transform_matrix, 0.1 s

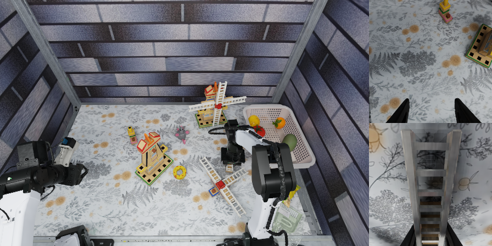R 336 -269 18, 0 0 -100, -12 -99 0, 31. L 218 322 206, 56 -11 -82, -18 -98 0, 57. Camera -120 -59 874, 64 0 -77, 0 -100 0
right matrix: 0.993 -0.116 -0.003 0.336 -0.116 -0.993 -0.001 -0.269 -0.002 0.001 -1.000 0.018; gripper: 0.031
left matrix: 0.808 -0.183 0.560 0.218 -0.150 -0.983 -0.105 0.322 0.569 0.001 -0.822 0.206; gripper: 0.057

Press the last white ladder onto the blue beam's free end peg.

right matrix: 0.993 -0.116 0.006 0.336 -0.116 -0.993 0.000 -0.269 0.006 0.000 -1.000 0.022; gripper: 0.000
left matrix: 0.808 -0.183 0.560 0.218 -0.150 -0.983 -0.105 0.322 0.570 0.001 -0.822 0.206
